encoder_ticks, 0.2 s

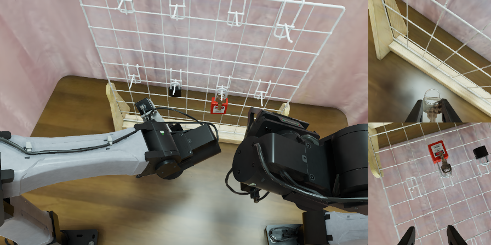R joints 79 60 72 -76 60 -97, 173 -153 319, 89 6 -46, 11 94 33, 41. L joints -69 96 69 -50 -45 -93, 238 43 142, 72 12 -68, 38 -89 24, 24. Camera -83 -1 720, 52 -1 -85, -2 -100 0
2951,2728,2862,1182,2733,946,41,1264,3141,2833,1477,1535,995,24

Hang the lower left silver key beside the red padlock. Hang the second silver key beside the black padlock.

2951,2728,2862,1182,2733,946,41,1225,3083,2792,1642,1412,1163,14
